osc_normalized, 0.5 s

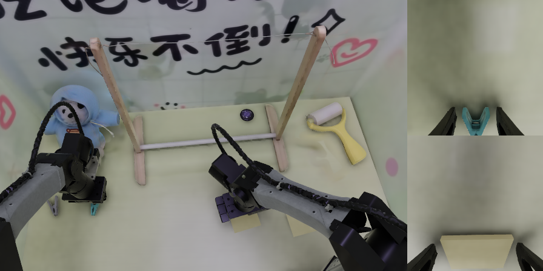R 204 -126 16, -1 0 -100, 21 -98 0, 93. L 266 280 15, -1 0 -100, -9 -100 0, 48. Camera 32 -18 852, 43 -2 -90, -7 -100 -1

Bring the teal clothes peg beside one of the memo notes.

[0.001, 0.002, -0.027, 0.010, 0.002, 0.009, -0.44, 0.002, 0.002, -0.012, 0.006, 0.002, -0.001, 0.48]
